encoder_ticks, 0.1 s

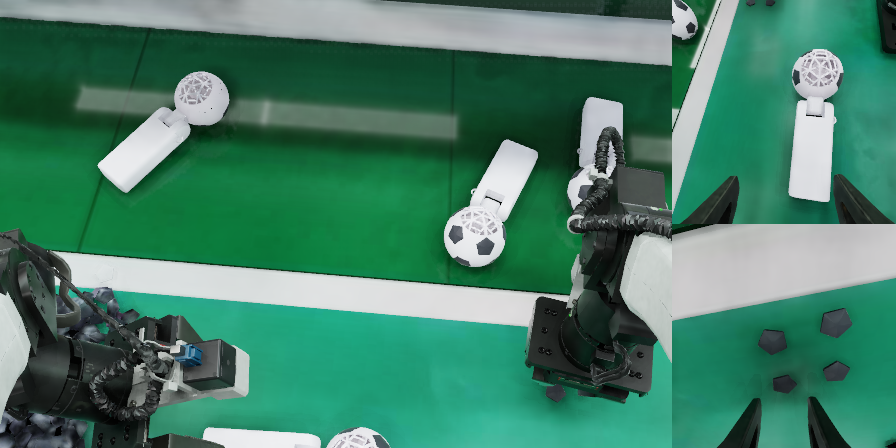R joints -5 89 50 -52 0 5, 239 -198 31, -2 1 -100, -18 -98 0, 33. L joints 24 70 37 -70 43 113, 163 120 93, 13 -69 -71, -99 -12 -7, 67. Camera -20 -5 709, 52 5 -85, 10 -100 0
1989,3066,2616,1460,2046,2102,33,2317,2843,2474,1255,2542,3335,67

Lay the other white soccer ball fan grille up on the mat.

1989,3066,2616,1460,2046,2102,33,2383,2944,2587,1218,2531,3304,68
